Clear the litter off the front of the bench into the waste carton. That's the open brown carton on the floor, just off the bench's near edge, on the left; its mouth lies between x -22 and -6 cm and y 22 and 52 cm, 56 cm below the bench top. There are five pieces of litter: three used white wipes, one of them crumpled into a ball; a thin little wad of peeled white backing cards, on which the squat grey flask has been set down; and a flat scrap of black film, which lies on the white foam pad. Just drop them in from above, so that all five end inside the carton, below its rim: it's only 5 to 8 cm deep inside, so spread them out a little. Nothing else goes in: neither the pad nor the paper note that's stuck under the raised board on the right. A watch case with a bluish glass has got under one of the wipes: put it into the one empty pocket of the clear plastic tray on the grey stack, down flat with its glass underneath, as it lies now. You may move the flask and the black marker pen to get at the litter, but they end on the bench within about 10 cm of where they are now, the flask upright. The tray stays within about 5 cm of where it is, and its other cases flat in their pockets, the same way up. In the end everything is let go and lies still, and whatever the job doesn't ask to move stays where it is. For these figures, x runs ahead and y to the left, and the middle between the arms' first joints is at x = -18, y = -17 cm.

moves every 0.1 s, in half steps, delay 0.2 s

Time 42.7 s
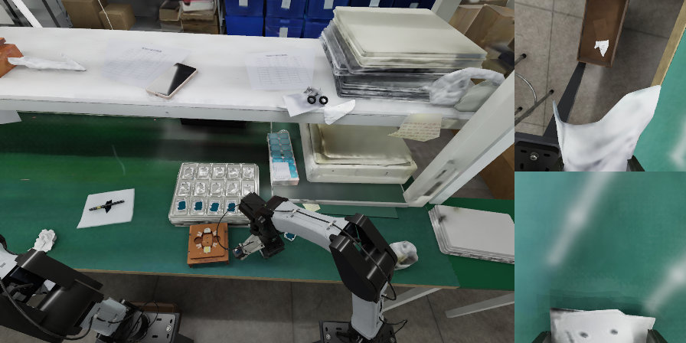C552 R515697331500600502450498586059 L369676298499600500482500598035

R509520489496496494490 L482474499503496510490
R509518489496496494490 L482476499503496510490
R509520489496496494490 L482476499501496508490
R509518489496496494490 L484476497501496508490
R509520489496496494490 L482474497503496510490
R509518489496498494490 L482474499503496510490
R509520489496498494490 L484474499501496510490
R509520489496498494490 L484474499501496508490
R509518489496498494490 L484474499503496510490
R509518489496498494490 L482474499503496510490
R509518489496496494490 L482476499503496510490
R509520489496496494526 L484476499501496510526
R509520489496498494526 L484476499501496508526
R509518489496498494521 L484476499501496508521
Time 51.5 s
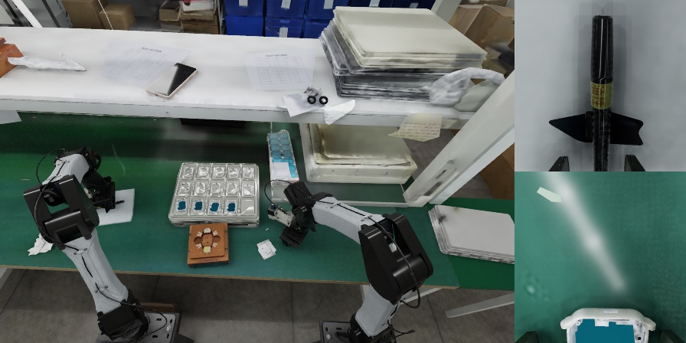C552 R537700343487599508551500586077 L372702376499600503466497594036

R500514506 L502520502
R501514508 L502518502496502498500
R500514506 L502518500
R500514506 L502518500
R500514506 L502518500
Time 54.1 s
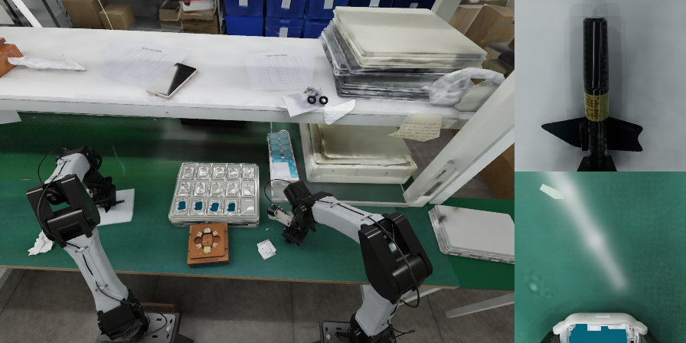C552 R538699341488599505551502586051 L373703376501600500466500594008

R469352536525494514490 L493432460511510507492
R468380525517490511490 L495446438509512507492
R450416528511480507490 L496462426506514506492
R424440534510470505490 L504472421504516504492
R412464535506464504490 L508472427504518504492
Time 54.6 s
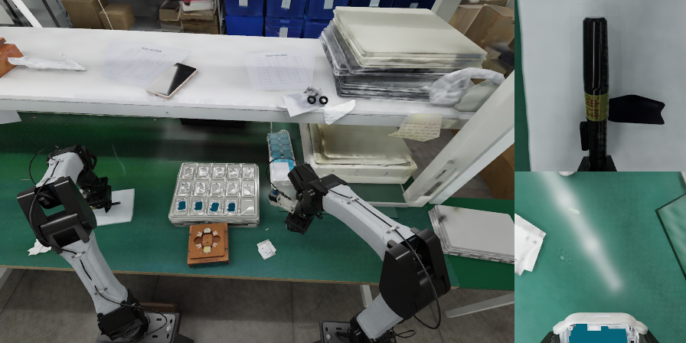C552 R536677344485598512550497586051 L373697369501600500470501595008

R412486531500462502490 L507480437506518504492
R412486533502460502490 L508488445506516506492
R410482535504460504490 L508494447504516504492
R408482533504458506490 L507506461502512502492
R406484533504458506490 L504514478502508502492
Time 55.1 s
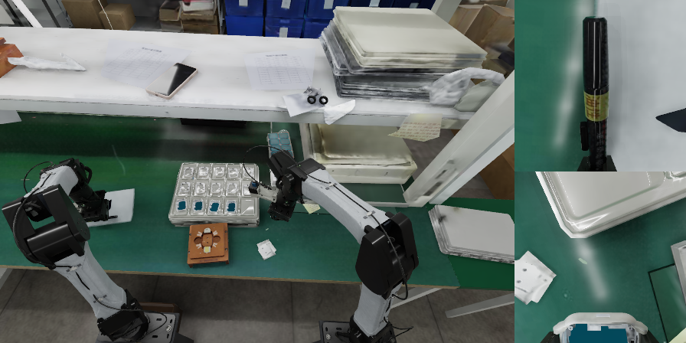C552 R521674352483598510532496594051 L375698357501600500479500598008

R410484531504458506490 L503520486
R435484517504468506490 L503510486
R447494512502474504490 L505506486
R453498512500476502490 L505504488
R451504514498478502490 L505506488498502500492
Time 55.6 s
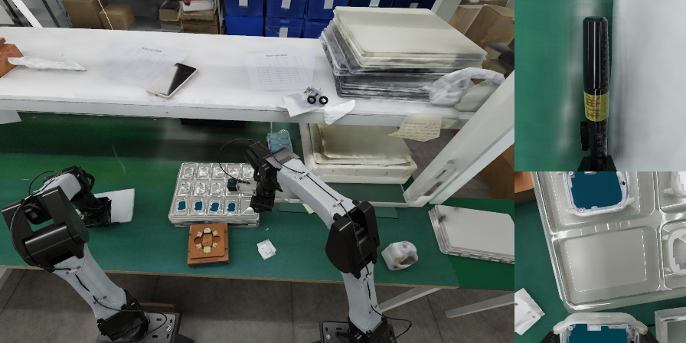C552 R507674358482598507512495599051 L376703355500600501483499599008

R454508507498480502490 L507506487
R460504505498482504490 L505506488
R464496503500484504490 L505506488
R466494503500484506490 L507506487
R476490504502490506490 L507510489
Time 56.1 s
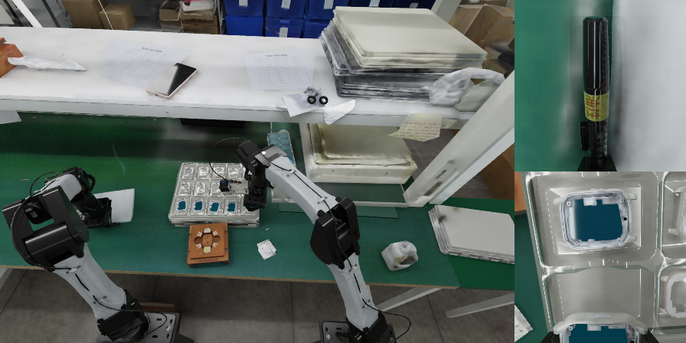C552 R502678362483599504503497600050 L376704355500600501483499599008

R486490505502494506490 L507512491
R493486509502498504490 L509514489
R493486509 L509514489
R492486507 L509514489
R494490504 L507514489
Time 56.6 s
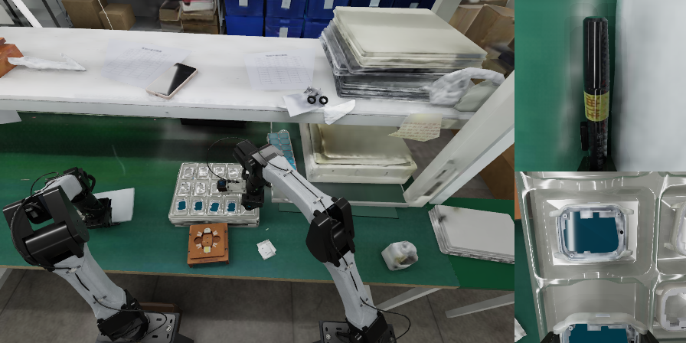C552 R500678363483598504500496600050 L375705355500600501483499599008

R494490502 L507514489
R494490502 L507514489
R494490502 L507514489
R494490502 L507514489
R494490502 L507514487
R494490502 L507514487
R494490502 L507514487
R494490502 L507514487
R494490502 L507514487
R494490502 L507514487
R494490502 L507514489
R492492501 L507514489498502498514
R492494501 L507514487498502498508
R492498499498498502490 L507514487496502498505
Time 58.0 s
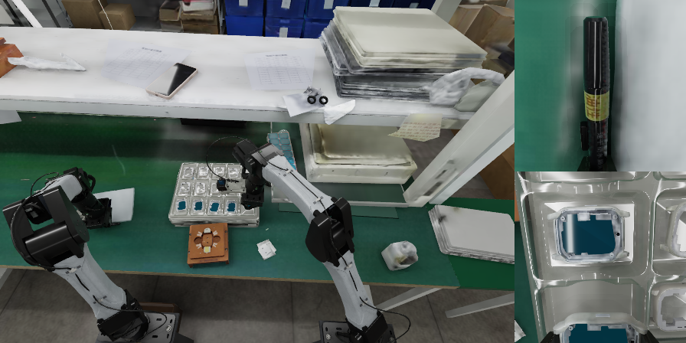C552 R500678363483598504500496600050 L375705355499600502483498599009

R492502499 L511514483494502496500
R492504499496498500490 L507484491498502498500
R492504497 L504456498502502502500
R490500499 L500454502
R490496499 L495424512508510505500
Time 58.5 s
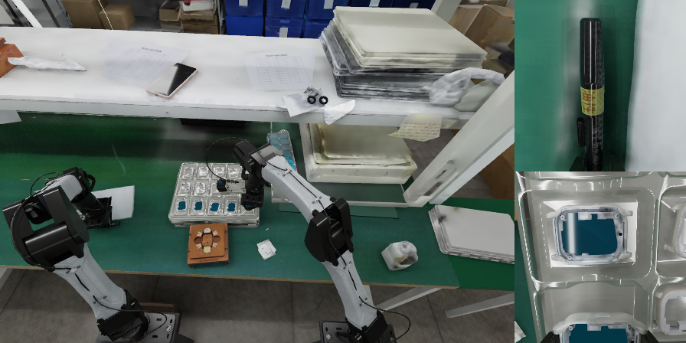C552 R500679363484599503500497600050 L375705355499600502483498599016

R490496497498498502490 L493398517511516507500
R490498497 L490388521513518509500
R490500497 L488402529513530511500
R490500497498498502490 L490422531509542511500
R490500497 L494444531505552510500
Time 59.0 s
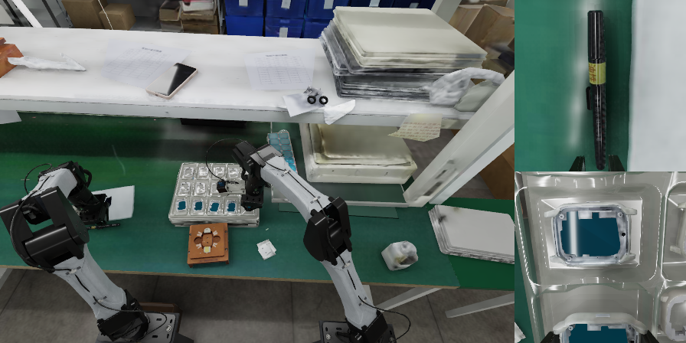C552 R500680363484599502500498600050 L376696355501600499489501599016

R488502497 L496460530503558508500
R490502497498498500490 L494470531501560508500
R488502497 L494476527500560506500
R488502497 L492472527503560508500
R488498497 L490470527503562508500
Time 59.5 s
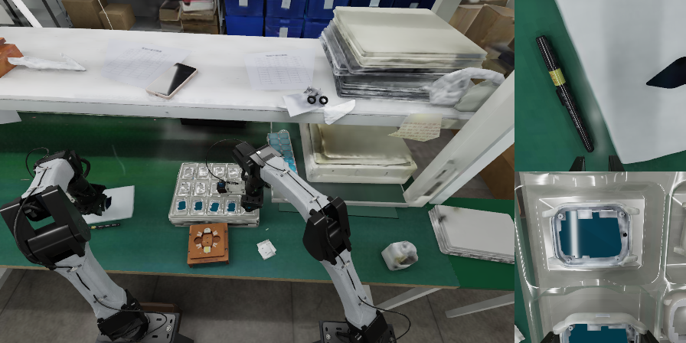C552 R500681363485599501500499600050 L374690360498600501518500598016

R488496497 L490470529503562510500
R490498497 L490474531505562510500
R490500497 L490474531505562510500
R490502495 L490474531505562510500
R491504493 L490474533507562510500
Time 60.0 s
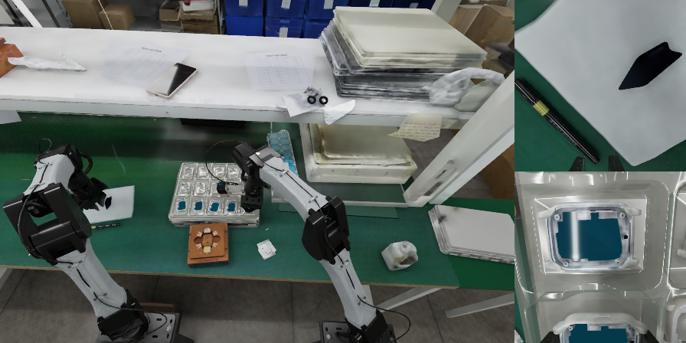C552 R500682363485599501500500600051 L372689364495600502551501586016

R491504493498498500490 L491474535509562507500
R493504492 L488476531506562506500
R492504495 L486478529506560506500
R494504494 L492478521506544504500
R494506494 L493478519508540503500
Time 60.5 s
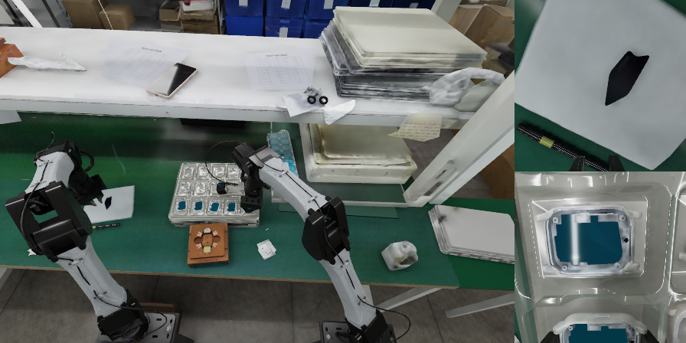C552 R500683363485599501500499600051 L370689367493600505578502563016

R493508492 L492476521508540503500
R493508492 L489476519508538501500
R493506492 L487478519508540501500
R494504494498498500490 L487478519508542501500
R494504494 L489478519510538501500
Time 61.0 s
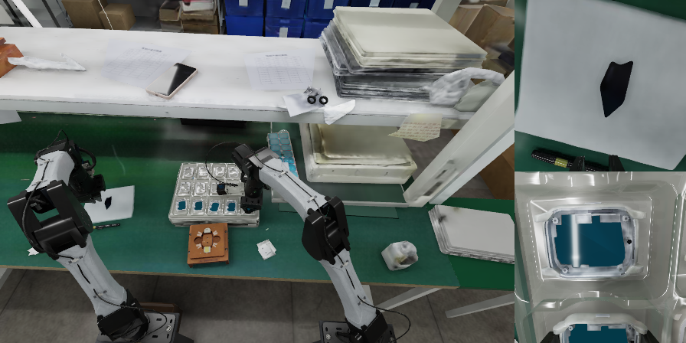C552 R500684363485599500500500600051 L368690369493600507591504542016

R492502495 L493476517510526499500
R492502495 L497476512510514499500
R492502495 L497476510508508497500
R492502495 L497476508508504497500
R492502495 L497476508508502497500
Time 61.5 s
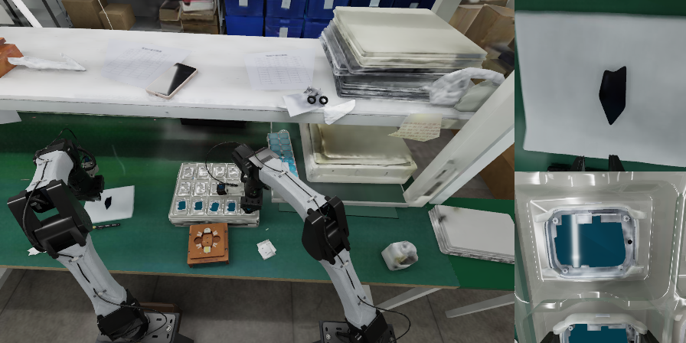C552 R500684363485599500500500600051 L367690370493599508597504525016

R494502496 L498476504508500497500
R494498498 L498474504508500497500
R494498496 L500474504508500497500
R494498498 L500476504508500497500
R494498496 L500474504508500497500
R494498498 L500474504508500497500
R494498498 L500474504508500497500
R494498496 L500474504508500497500
R494498498 L500476504508500497500
R494498498 L498476504508500497500
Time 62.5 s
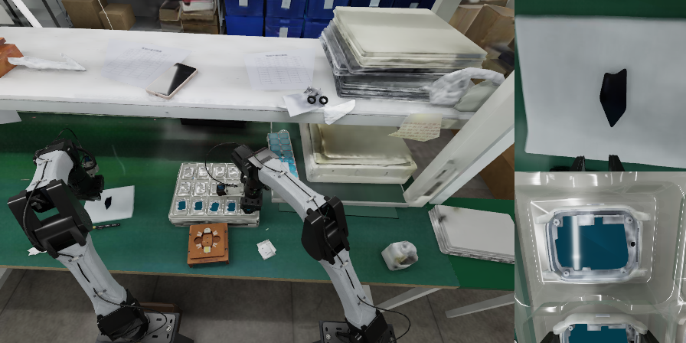C552 R499685363486599500500500600051 L367690371493599509597504525016

R494498498 L498476504508502499500
R494498496 L498476504506502500500
R494498498 L500478504
R494498496 L500478506
R494498498 L500480504
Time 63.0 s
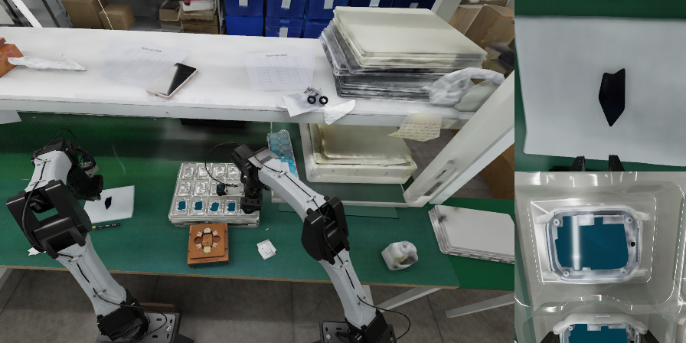C552 R499685363486599500500500600051 L367690371495599510597502524016

R494498498 L500480504
R494498498 L500482504
R494498498 L500482504
R494498498 L500482504
R494498496 L500482504
R494498498 L500482504
R494498498 L500484502
R494498498 L500484502
R494498498 L498486500
R494498498 L498486500
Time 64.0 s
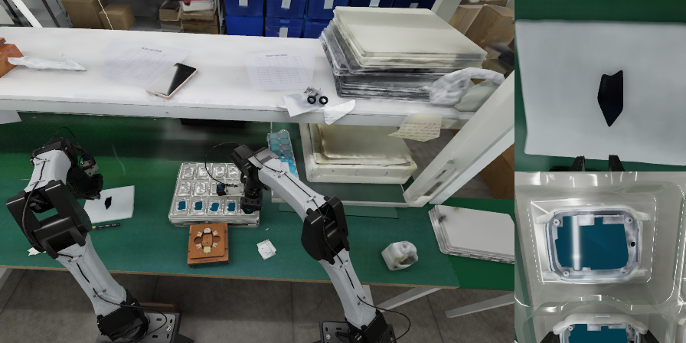C552 R499685363486599500500500600051 L367689371496599510597502524016

R494498498 L498486500
R496498498 L498486500
R496498498 L498486500
R496498498 L498486500
L498486500
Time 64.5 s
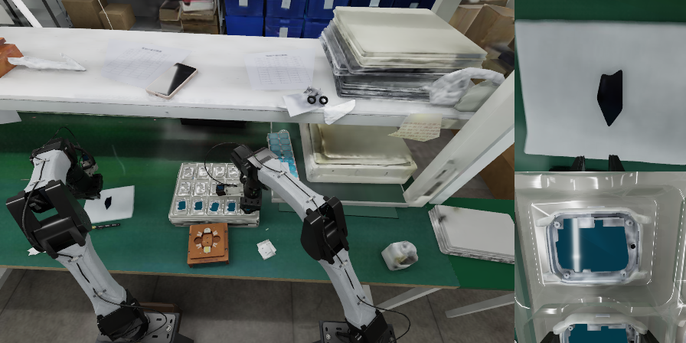C552 R499685363486599500500500600051 L367689371496599510597502524016

L498488500
L500488502
L500488502
L500490502
L500490502
L500492500
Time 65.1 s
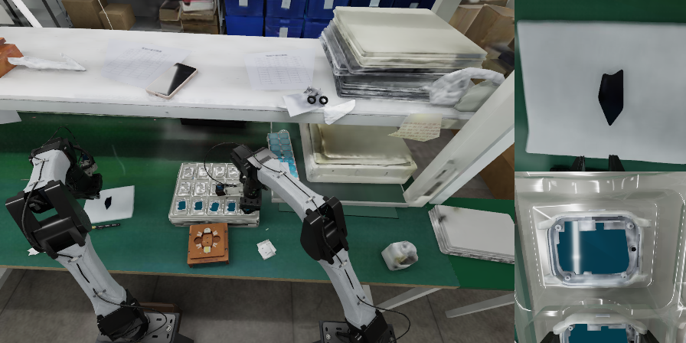C552 R499685363486599500499500600051 L367688371495599511597502524016

L500492500
L500492500
L500492500
R502500500500500500514 L502498504502498502534
R502500500500500500507 L503504508500498500533
R502500500500500500505 L505512512500496500515
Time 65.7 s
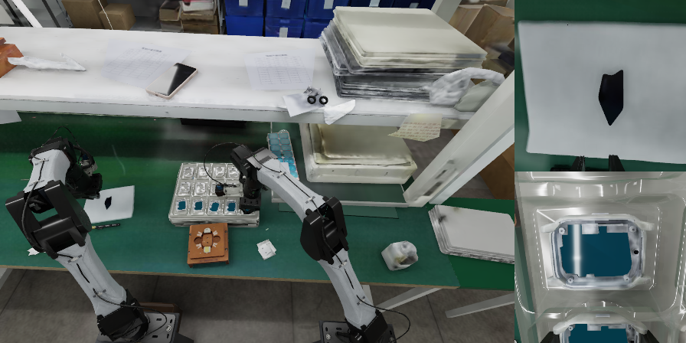C552 R498685362485599499499501600051 L367688371495599511597502524025

L505522518498496498500
R502472502504500504500 L510534519496494496500
R502444502511500507500 L510546519494494494500
R508416501515502511500 L513558513489496493500
R516388501519506517500 L515560511489496493500
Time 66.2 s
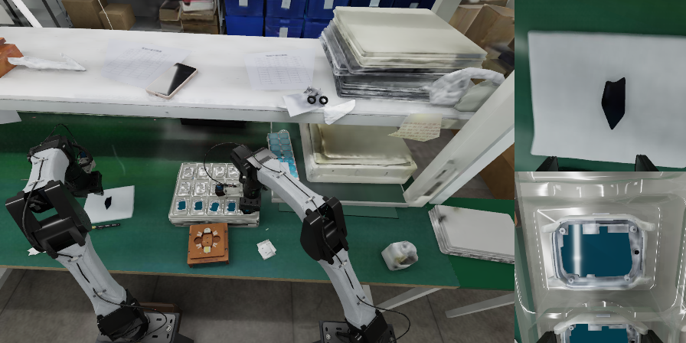C552 R498685362485599499499501600055 L366687373494599513597502526049

R522366500523508518500 L517552513490498495500
R548380496521520516500 L517548513492498495500
R571416489515532511500 L517550513492498495500
R583452486506536504500 L517550509490498495500
R591470485502542502500 L517550509490500495500
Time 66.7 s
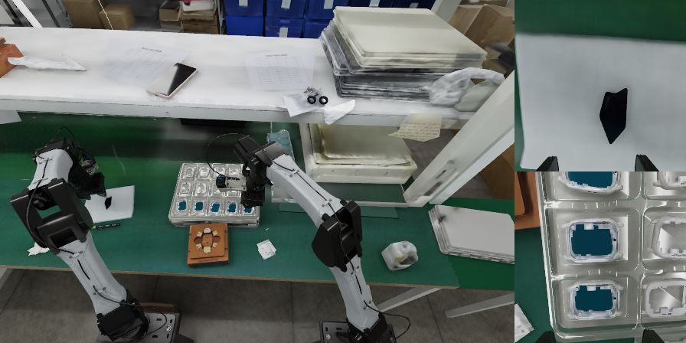C552 R500670361477597509502491600056 L366692374496599510596501528049

R593474479502544500500 L519548509490500495500
R585472479502540500500 L519544507492500495500
R587466479504542502500 L518544505492500495500
R591468479504544502500 L518544503490500495500
R587472479504542502500 L518546505490500495500
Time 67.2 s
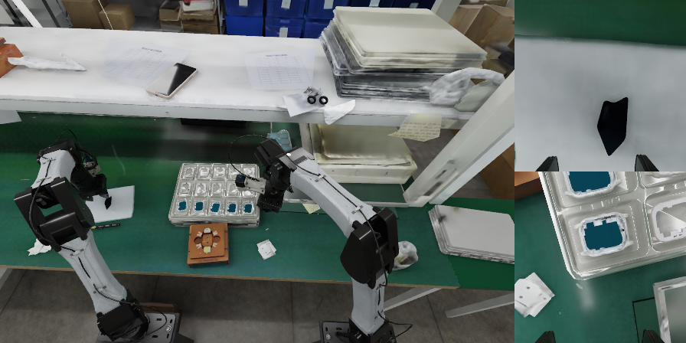C552 R514667355479597512523493597056 L366695375497600508596500529049

R587472479506544502500 L518546503490500495500
R590476475504544500500 L518544503490500495500
R584480475504540500500 L518540503492500495500
R586478475504542500500 L518540503492500495500
R592482471502544500500 L518542503492500495500
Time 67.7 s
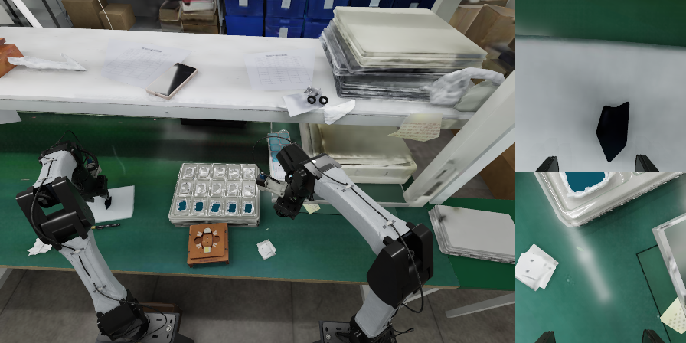C552 R528664349481597515545495589056 L366697375498600506596500529049

R586482473502542500500 L518542503492500495500
R588482469502542500500 L518542503492500495500
R591484463502544498500 L518540503492502497500
R586488465500540498500 L518540503492502497500
R588486465502542498500 L516542503492500497500
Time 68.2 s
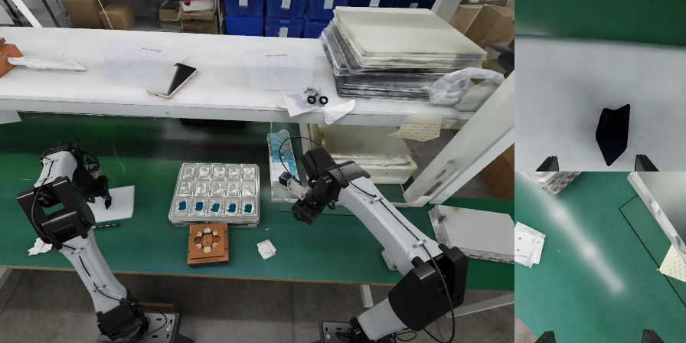C552 R542661344484597518564496577056 L366698375499600506596499529049

R591490463500544498500 L518544503490500495500
R582492466500540498500 L518544503490500495500
R584490466502540498500 L518542503492502497500
R587490461500542498500 L518540503492502497500
R579492462500538498500 L518538501492502497500
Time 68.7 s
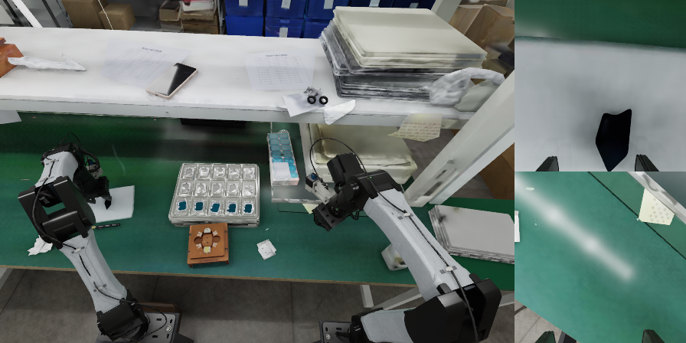C552 R556659339488597521580497560056 L366699375499600505596499529049

R579490462502538500500 L518540501492502497500
R579494460500538500500 L518542501490502495500
R573496460500536500500 L518544501490502495500
R562496465500532500500 L518544501490502497500
R554498468500526500500 L518540501492502497500
